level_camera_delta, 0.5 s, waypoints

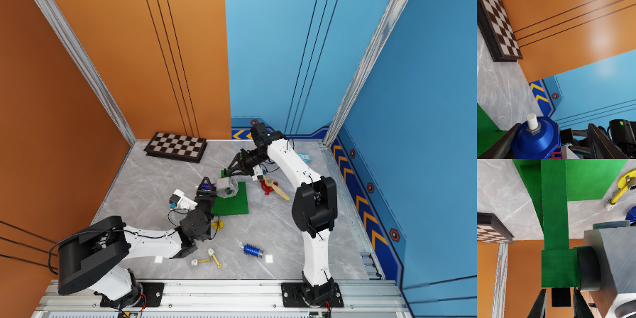R -36 606 445, -78 62 -7, 6 -5 -100, 27. L -135 603 380, -7 -2 100, 34 -94 0, 68. Camera 796, -1 77 64, 100 1 0

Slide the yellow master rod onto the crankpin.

R547453493501495503499 L505512453495502518501
